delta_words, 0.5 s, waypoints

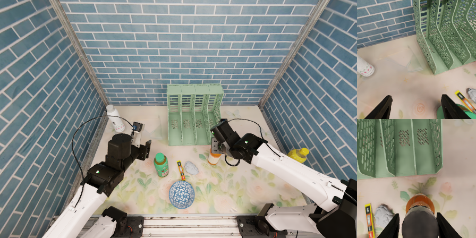R 195 611 356, 0 81 58, 100 1 -1, 49. L -152 558 343, 19 50 84, 96 7 -26, 67. Camera 800, 1 77 64, 100 -1 0

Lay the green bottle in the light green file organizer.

R right 1 away 1 tipaway 0 close 28 L right 55 down 12 near 84 tipnear 24 cw 19 tipleft 7 close 1
